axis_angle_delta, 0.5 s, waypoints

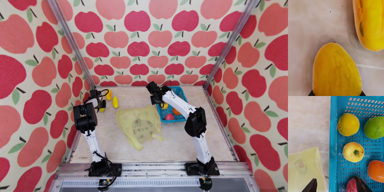R 441 -51 163, 47 -11 -88, 11 -98 18, 56. L 503 435 23, 50 5 -86, 14 -99 2, 48. Camera -115 58 891, 64 0 -77, -1 -100 -1

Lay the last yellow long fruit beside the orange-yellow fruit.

right position: 0.0 0.0 0.0; rotation: 0.34 0.25 -0.91 0.1; gripper: 5.6
left position: 1.0 0.7 0.5; rotation: 0.40 -0.78 0.48 3.1; gripper: 0.4
